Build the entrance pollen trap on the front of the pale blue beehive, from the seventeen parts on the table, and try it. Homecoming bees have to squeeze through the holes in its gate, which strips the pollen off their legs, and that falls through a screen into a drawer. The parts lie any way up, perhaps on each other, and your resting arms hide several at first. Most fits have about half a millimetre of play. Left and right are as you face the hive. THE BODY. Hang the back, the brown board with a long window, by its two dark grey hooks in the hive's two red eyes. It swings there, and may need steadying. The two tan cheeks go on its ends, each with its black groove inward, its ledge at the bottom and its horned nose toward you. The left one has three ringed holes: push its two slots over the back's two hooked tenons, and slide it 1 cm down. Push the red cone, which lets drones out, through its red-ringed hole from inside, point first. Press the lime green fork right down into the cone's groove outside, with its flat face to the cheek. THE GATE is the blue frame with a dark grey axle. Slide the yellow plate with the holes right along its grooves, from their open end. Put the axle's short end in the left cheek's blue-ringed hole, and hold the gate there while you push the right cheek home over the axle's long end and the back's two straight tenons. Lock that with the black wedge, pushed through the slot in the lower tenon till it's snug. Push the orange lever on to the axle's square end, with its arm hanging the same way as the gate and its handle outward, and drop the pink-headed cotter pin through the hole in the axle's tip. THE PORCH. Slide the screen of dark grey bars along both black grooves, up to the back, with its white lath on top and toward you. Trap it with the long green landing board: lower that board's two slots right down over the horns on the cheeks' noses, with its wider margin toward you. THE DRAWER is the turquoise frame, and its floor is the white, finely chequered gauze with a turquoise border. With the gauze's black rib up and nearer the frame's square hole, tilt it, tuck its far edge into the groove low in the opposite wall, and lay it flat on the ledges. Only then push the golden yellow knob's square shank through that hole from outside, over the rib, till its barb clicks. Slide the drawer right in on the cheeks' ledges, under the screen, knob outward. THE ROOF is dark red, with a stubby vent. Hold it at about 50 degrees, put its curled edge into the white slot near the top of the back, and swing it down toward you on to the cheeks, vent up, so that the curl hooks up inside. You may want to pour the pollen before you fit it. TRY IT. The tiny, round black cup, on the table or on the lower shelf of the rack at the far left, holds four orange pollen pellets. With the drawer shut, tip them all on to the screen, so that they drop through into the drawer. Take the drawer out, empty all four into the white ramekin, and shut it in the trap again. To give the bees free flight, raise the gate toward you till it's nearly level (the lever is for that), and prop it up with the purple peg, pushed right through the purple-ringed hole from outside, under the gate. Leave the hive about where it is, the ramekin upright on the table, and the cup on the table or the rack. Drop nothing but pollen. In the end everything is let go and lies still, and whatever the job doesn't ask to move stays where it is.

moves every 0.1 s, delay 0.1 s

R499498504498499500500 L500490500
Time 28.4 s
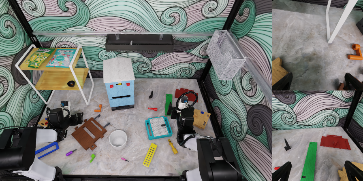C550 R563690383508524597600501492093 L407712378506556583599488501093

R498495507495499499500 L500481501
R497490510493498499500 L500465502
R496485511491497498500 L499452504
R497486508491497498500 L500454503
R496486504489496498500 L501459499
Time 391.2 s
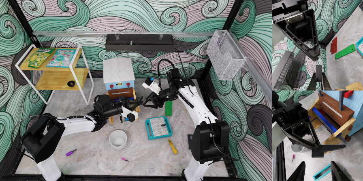C550 R512668368422562509534530589044 L506671370593507537507594466009

R495506502
R495506502
R495506502500501500500
R494507503
R494507503
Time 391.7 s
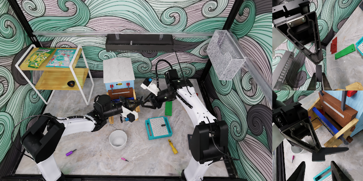C550 R510670368422562509535531588044 L506671370593507537507594466009

R494506503
R495505504
R497504503
R498503503
R499503502
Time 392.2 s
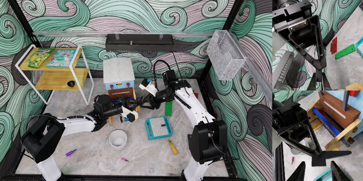C550 R509671368422562509535531588044 L506671370593507537507594466009

R499503502
R499503502
R499502502
hold
hold
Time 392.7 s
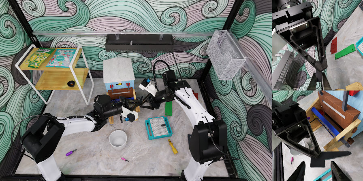C550 R508671368422562510535530589044 L506671370593507537507594466009

hold
R500501500500500500460
R500502500500500500460
R500502500499500500476
R500501500500500500478
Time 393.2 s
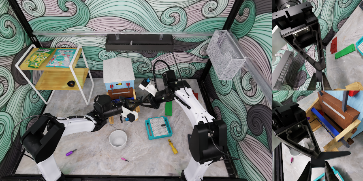C550 R508672368422562510535530589022 L506671370592507537507594466009

R500501500500500500478
R500501500500500500478
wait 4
L500499500501500500514
L500499500501500500513
L500499500501500500511
hold
hold
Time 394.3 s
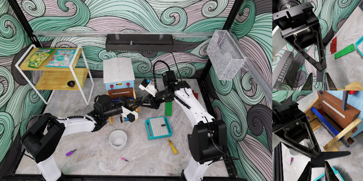C550 R508672368422562510535530588022 L506671370593507537506594466022

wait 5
L497498499
L493498497
L487498494
L482497493
L480491493
L482491493
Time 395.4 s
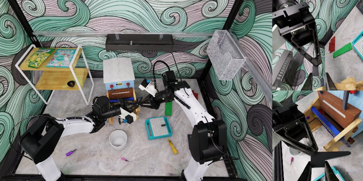C550 R508672368422562510535531588022 L502673368592508537506593465022

R501498501 L488491495
R501498501 L490491495
R501498501 L489492496
L488492495
L487491495
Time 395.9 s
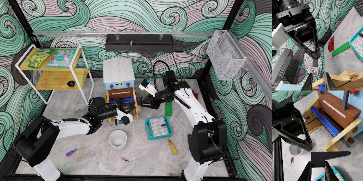C550 R508672368422562510535530589022 L499673367592509537505593465022

L488490495
L491490496
L493491497
L495492498
L496493499
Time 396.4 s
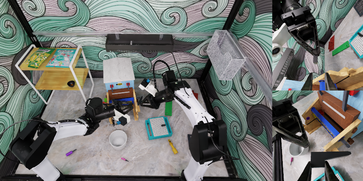C550 R508672368422562510535530589022 L497672366593508537506594465022

L496493499
L496493499
L496494499
L497495500
L499498500
hold
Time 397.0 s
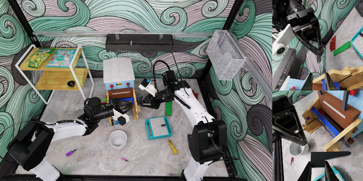C550 R508672368422562510535530588022 L496670365593507537507594466022

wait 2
R503504501501498499490 L501500500496499500500
R506508502502496498490 L501500500493497500500
R512516504504493497490 L502499500487494499500
R518524506505491495490 L503499500481491498500
R523533506506488494490 L503500500478488497500
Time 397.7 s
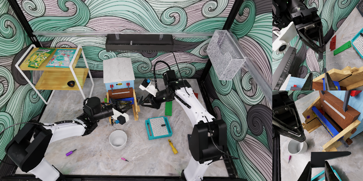C550 R511674369423563509531525592022 L495669365591508540509592461022

R525535505508485494490 L503501501476487496500
R528536503509482494490 L501502502475485496500
R531537501510480494490 L499502503474484496500
R532537498510478495490 L497501502475483496500
R532537494510477496490 L496499501475482495500
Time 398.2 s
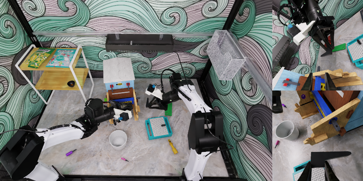C550 R522685373426567503514511598022 L496669363586516549519578441022

R529536491509477498490 L495499501476481494500
R525535489509477499490 L494499502476480494500
R503530492506482503490 L494505506476479494500
R482526496503486506490 L493509509476478494500
R468519498500491508490 L493514511477478494500
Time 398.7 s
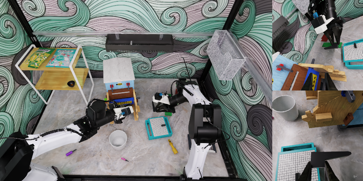C550 R529696374426567496492497600022 L494670362575526560537559428022

R460515498498494510490 L493517512477477494500
R465512498496497509490 L493517512478477494500
R473512497493499508490 L493519512479476494500
R479513496492501507490 L492523511480476494500
R481513494491501506490 L491525510480475494500
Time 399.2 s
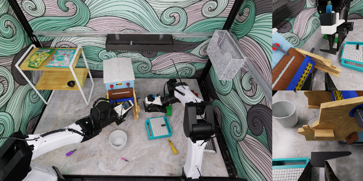C550 R517697375420560493485492599022 L492675364562536570558538428022

R481512493491501505490 L490524509482474494500
R481513492491500505490 L490521509483473494500
R483514492490500505490 L489518507485473494500
R485514493490500504490 L488517506487475495500
R488513493490501503490 L489514505490479497500
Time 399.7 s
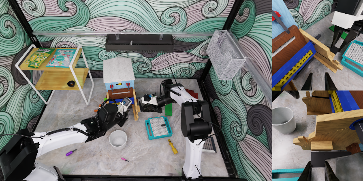C550 R511698376417556491484492598022 L489681366545546576579520442022

R491512496491501502490 L490512505493482498500
R492510499492501502490 L492510504494485499500
R491510501492500502490 L493509503495486499500
R491508502493500501490 L496507503497490500500
R491507501493500501490 L498506503498493501500
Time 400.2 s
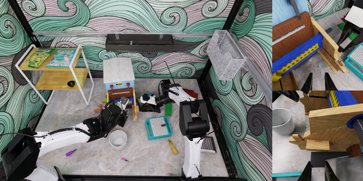C550 R509699378417555491485494599022 L486684367535550579588512453022

R492506497493500501490 L499505503499495502500
R493506495493500501490 L500504502499496503500
R495506494493500501490 L500505502499496503500
R496506494494500501490 L500504502499497503500
R496506494494500501490 L500504502499497502500
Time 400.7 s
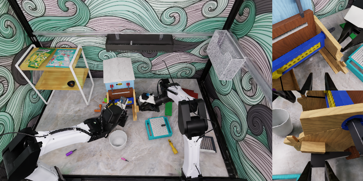C550 R508699379417555491485494599022 L486684367533551580589512456022

R496506493494500501490 L499502501
R496506494494500501490
R498505495495501501490
R500504496496501500490
R501503497
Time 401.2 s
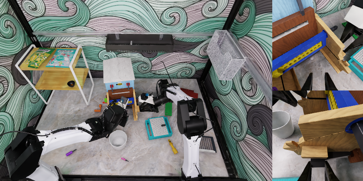C550 R507700378416553488485498599022 L486685367530552580590513458022

R501503497
R502502498
R501501499
hold
hold
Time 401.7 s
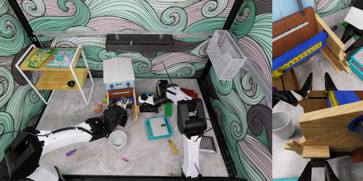C550 R507701377416553488485499599022 L486685367530552580590513458022

R501501501
R500501502501499499490
R500501504
R499501505502499498490
R499500506503499498490
R499499505503499498490
R499499505503499498490
R499500504503499498490
